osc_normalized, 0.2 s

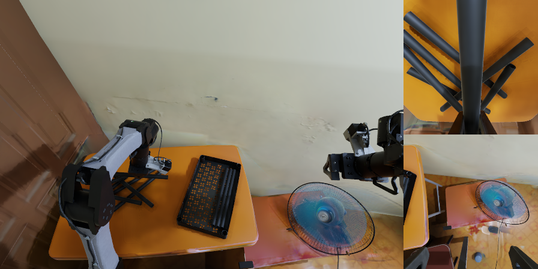R 283 -353 310, 49 -1 -87, 0 -100 1, 92. L 343 301 121, -2 22 -97, -99 -12 -1, 16. Camera -85 34 819, 68 4 -73, 6 -100 0

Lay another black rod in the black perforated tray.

[0.000, 0.000, 0.000, 0.000, 0.000, 0.000, -1.00, 0.000, -0.065, 0.010, -0.016, 0.029, 0.048, 1.00]
